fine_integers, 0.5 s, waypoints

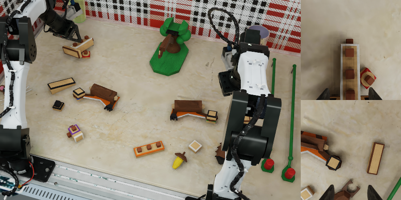R 350 -272 153, 34 11 -94, 45 -89 5, 43. L 537 356 68, 32 -37 -87, -36 -90 25, 53. Camera -397 -216 952, 62 17 -77, 27 -96 0
35028,-27220,15297,-29721,-7212,-5581,4326,53700,35623,6774,27228,-4352,5571,5290

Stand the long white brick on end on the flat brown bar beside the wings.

35040,-27175,15338,-29742,-7182,-5576,4346,54812,34317,3808,27242,-4365,5463,5366
